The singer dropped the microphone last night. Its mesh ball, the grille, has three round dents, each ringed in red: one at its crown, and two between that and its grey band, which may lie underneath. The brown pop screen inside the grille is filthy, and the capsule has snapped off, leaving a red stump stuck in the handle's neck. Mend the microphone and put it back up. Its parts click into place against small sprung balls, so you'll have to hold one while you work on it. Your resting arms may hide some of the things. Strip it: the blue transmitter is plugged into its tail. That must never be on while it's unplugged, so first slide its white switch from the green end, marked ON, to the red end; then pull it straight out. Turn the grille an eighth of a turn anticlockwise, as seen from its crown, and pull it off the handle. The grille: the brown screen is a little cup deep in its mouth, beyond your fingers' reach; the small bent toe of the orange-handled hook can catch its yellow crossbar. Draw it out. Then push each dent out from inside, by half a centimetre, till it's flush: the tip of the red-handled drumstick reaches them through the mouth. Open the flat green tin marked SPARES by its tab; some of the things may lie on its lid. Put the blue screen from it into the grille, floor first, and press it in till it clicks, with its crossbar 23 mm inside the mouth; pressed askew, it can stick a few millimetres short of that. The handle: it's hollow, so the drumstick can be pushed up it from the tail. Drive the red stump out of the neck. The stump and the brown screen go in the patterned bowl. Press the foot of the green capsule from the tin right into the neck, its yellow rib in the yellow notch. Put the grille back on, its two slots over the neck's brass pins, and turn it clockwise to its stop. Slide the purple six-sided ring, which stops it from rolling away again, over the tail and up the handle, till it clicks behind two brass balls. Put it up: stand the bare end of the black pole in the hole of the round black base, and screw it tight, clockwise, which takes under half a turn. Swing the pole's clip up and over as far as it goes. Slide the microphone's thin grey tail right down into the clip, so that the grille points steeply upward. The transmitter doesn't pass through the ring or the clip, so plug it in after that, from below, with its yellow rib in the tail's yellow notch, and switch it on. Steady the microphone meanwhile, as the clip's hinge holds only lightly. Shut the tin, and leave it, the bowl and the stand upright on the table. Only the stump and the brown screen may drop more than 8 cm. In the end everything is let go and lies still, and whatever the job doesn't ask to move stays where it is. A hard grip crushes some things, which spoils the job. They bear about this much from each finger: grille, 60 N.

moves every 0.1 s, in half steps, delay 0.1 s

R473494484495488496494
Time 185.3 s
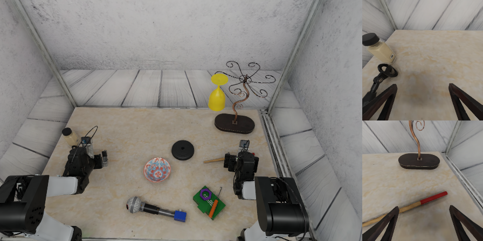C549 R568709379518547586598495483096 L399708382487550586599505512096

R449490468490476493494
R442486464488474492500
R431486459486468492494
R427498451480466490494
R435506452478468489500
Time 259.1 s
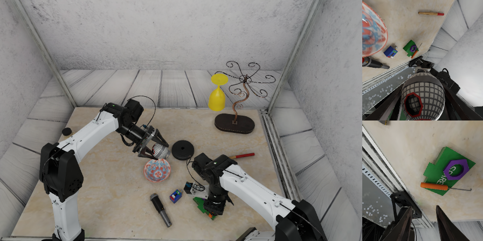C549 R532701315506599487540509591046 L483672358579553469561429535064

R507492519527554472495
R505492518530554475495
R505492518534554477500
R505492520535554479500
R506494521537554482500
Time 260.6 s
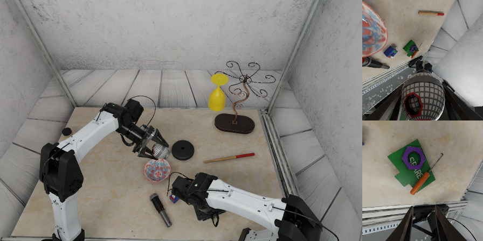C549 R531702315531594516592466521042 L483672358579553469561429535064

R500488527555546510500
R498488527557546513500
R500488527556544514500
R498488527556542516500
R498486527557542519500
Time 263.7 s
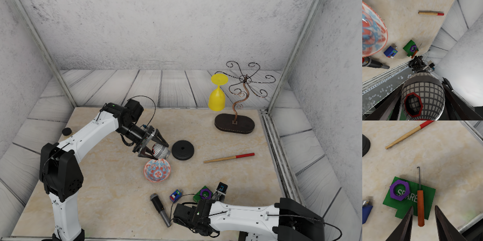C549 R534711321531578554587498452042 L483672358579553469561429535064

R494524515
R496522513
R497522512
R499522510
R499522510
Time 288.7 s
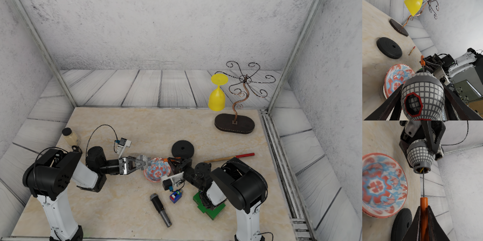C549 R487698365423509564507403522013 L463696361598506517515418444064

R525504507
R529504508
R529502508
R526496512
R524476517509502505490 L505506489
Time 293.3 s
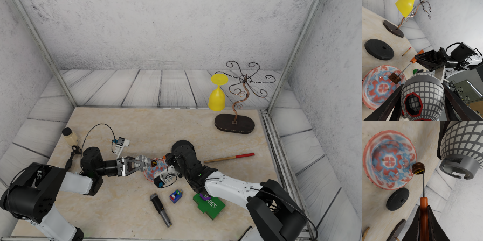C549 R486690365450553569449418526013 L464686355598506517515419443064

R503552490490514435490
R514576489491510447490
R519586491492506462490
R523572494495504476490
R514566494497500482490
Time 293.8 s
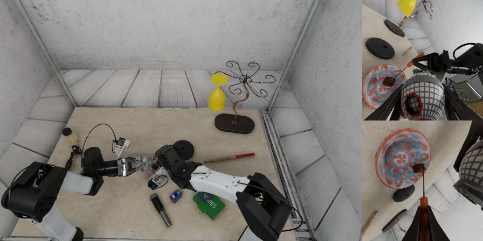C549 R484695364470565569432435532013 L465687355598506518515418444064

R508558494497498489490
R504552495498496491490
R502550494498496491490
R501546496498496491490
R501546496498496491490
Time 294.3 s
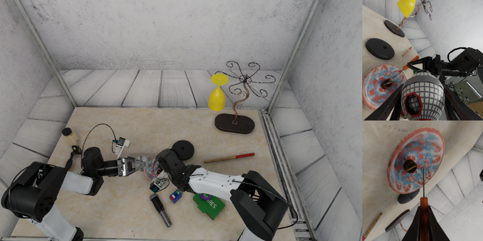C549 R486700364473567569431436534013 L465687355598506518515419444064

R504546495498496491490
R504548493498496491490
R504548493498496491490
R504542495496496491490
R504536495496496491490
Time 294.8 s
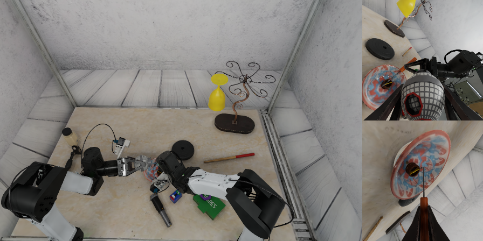C549 R485704364472566570431436533013 L465687355598506518515419444064

R504532493496496491490
R504532493496496491490
R504532493496496491490
R504532493496496491490
R504528493498496491490
R504520493498498493490
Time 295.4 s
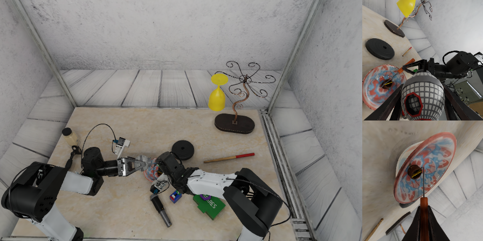C549 R485706364473567569430437533013 L465687355598506518515419444064

R504514493498498493490
R506512493497498495490
R506512493497500495490
R506512493
R506510495
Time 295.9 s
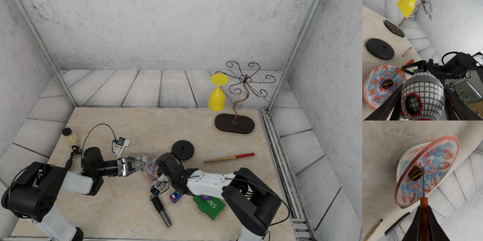C549 R485707364473567569429437532013 L465687355598506518515419444064

R506508495
R506508495
R505506497
R505506497
R505506497
R505506497
R505506497
R505504497
R502504499
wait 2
R502502499
R504502507
R508502515
R508502521
R505502526
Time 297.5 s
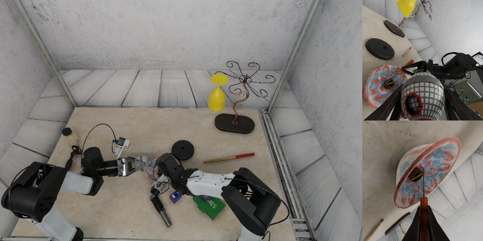C549 R485707364473567569429438532013 L465687355598506518515419444064

R503502524
R501502517
R503492511
R507482510
R510470509
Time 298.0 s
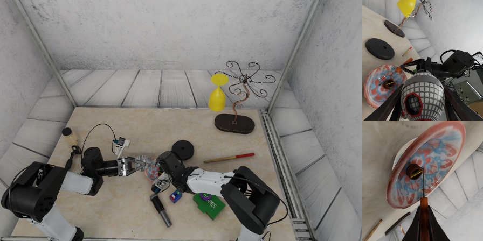C549 R486707366474567569429438533013 L465687355598506518515419444064

R512460508
R510442507
R504426509
R495408511505496506490
R485388516509498511490
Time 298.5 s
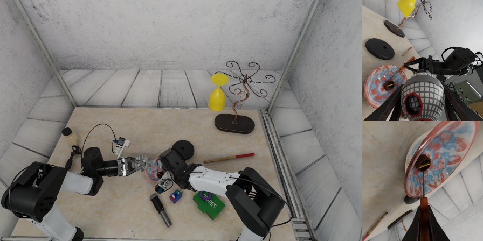C549 R491706365479573565425446537013 L465687355598506518515419444064

R477392520514498517490
R476406524515498519490
R477428520515498519490
R477434522515498519490
R471430527517498522490
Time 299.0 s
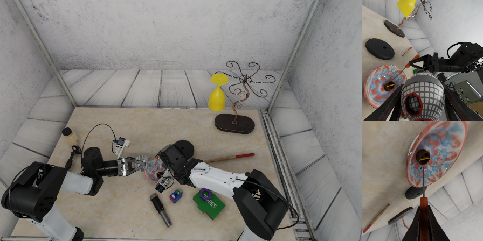C549 R492701364481575563423449538013 L465687355598506518515419444064

R471428527519498522490
R471432527517498522490
R477446522515500519490
R483468514509500513490
R492490506505500506490
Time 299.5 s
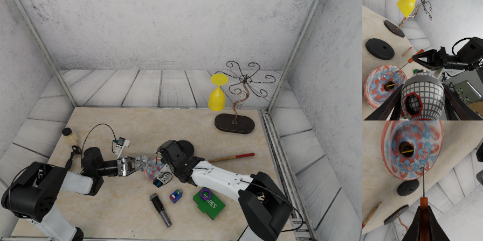C549 R489693367476569568427441534013 L465687355598506518515419444064

hold
hold
hold
R501504498
R501504498
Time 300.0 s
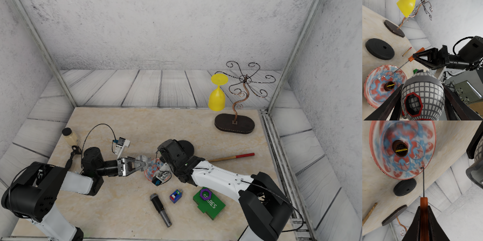C549 R488692368474567569428439533013 L465687355598506518515419444064

R501504498
R501506498
R502504499
R502504499
R502504499
R501504498
R501504498
R501504498
R502504499
R502504499
R526492497484502506490
R549478496469506512490
R566466494459510517490
R565454490456510522490
R557468477451508523490
R554488466448506522490
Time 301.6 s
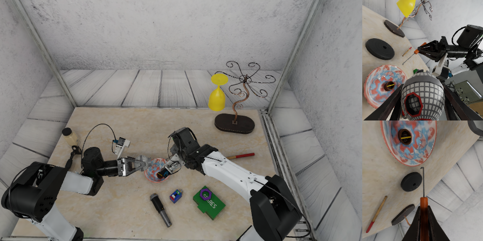C549 R500686370473577558437440549013 L465687355598506518515419444064

R551504461443506523490
R547508460443506523490
R540512462445506525490
R534520462443506525490
R526540460441506524490
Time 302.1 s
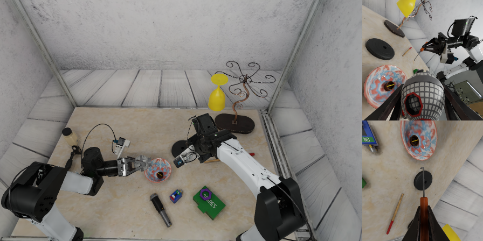C549 R512685368466586539447448568013 L465687355598506518515419444064

R522548461439506524490
R518554461440506526490
R513552464442508527490
R508560467444508527490
R503564470444508527490
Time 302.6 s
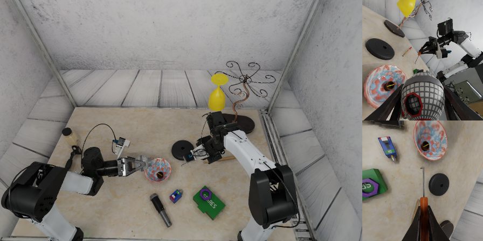C549 R519694366457589514459467585013 L465687355598506518515419444064

R498572472444508527490
R495578476446508528490
R488578478448508528490
R485572479453508526490
R484558483460506524490
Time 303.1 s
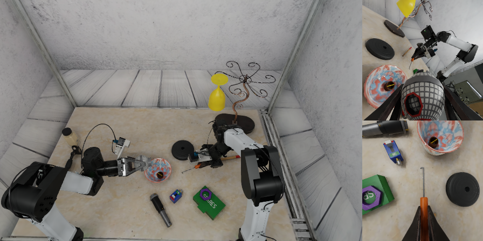C549 R521711364447584491468490594013 L465687355598506518515419444064

R486544485473504519490
R487532488483502516490
R489528488488502511490
R490528485489500509490
R494532479487500509490
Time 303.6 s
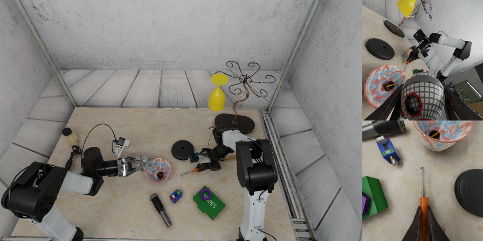C549 R519719365441580485471496595013 L465687355598506518515419444064

R495528476485500508490
R495526474486500506490
R495526474486500506490
R495528474486500506490
R495528474484500506490
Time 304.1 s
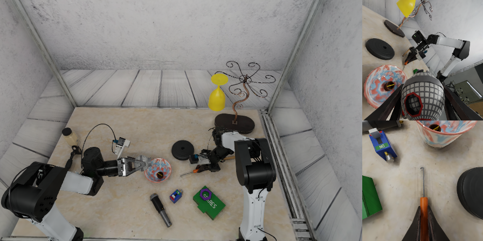C549 R519723365441579486470495595013 L465687355598506518515419444064

R495524474484500506490
R495516474484500506490
R495512474486500506490
R496512472486500506490
R496512472486500506514
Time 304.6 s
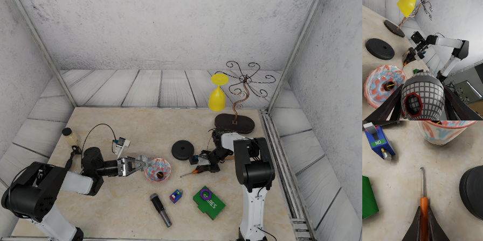C549 R519724365441579486470495595013 L465687355598506518515419444064

R496512472484500506500
R499512475486500504500
R500510479487500500491
R503510482490500499490
R504508487494500498494
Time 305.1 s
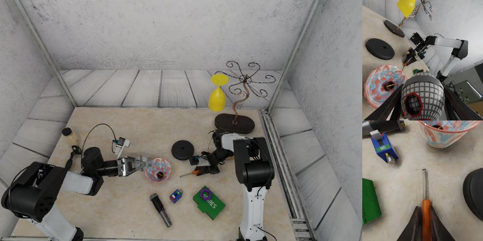C549 R518725363437576482471498596020 L465687355598506518515419444064

R504508493
R504508495
R505508497
R506508500500498494500
R506508500500498494500
R506508500500500494520
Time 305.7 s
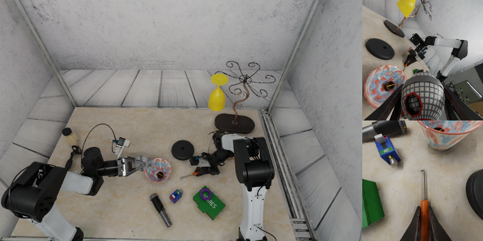C549 R518725362436575481471500596017 L465687355598506518515419444064

R506506500500500494520
R506506500500500494511
R506506500
R506506500
R506506500
R506506500
R506506500
R506506500
R506506500
R506506500
R506506500
R506506500
R506506500
R510484501500500494500
R512462501500500494500
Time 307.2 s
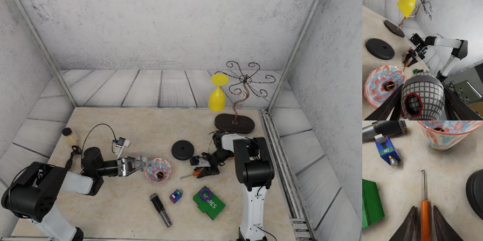C549 R518725362436575481472500596036 L465687355598506518515419444064

R513436504500500492500
R512410510504500495500
R523396519508506502500
R536390527512512508500
R559412532511522514512
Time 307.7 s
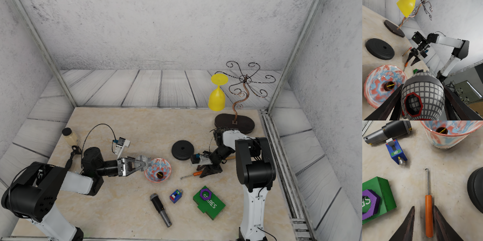C549 R522719361441578477472506596036 L465687355598506518515419444064

R571436535510526515512
R568450537509528517506
R562452543513528520509
R559454547512528522509
R556456550512528522505
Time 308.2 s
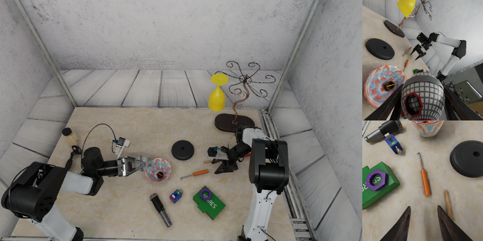C549 R539715365436576489490506599053 L465687355598506518515419444064

R558460557512528522500
R558462557512528522500
R553462555510526522500
R533460545511520520500
R525458543511518518500
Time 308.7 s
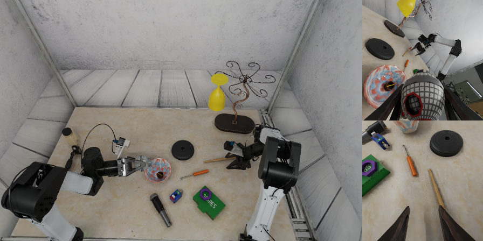C549 R554715372431572502508505600056 L465687355598506518515419444064

R519458541511516518500
R521458544510516515500
R519460541510516515500
R518460537510514515500
R511460533508514515500
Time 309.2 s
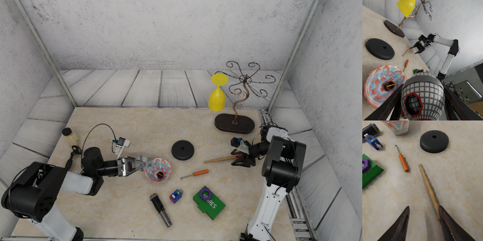C549 R560715376429570508515504599056 L465687355598506518515419444064

R509460532509512513500
R507460531509512513500
R509460532509512513500
R509462532509512513500
R504462528509512513500
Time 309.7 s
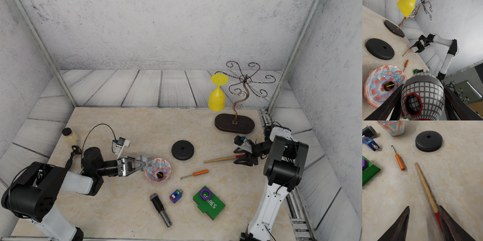C549 R563714378428569511519504598056 L465687355598506518515419444064

R499462525509510511500
R495460524509508511500
R495462524509508511500
R495462524509506511500
R495462524509506511500
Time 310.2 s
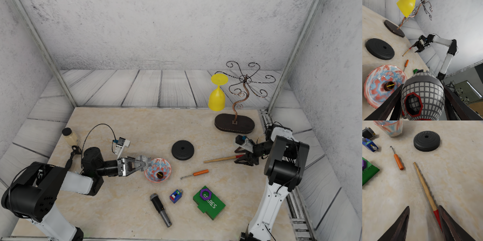C549 R564714379427568512520505598056 L465687355598506518515419444064

R496464520510506509500
R497474512507504506500
R498482506
R499486504
R501488502
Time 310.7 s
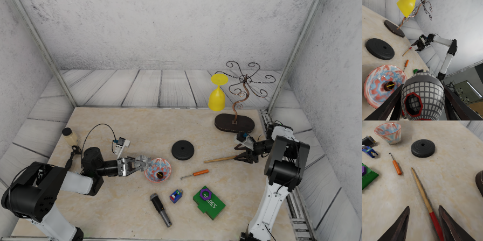C549 R563711381425564516523503597056 L465687355598506518515419444064

R501490502
R501490502
R501492502
R502494501
hold
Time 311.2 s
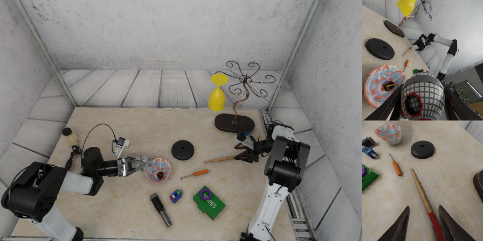C549 R563710381425564517523502597056 L465687355598506518515419444064

hold
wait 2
R485528502
R474548505499500502500
R474552505
R469556507
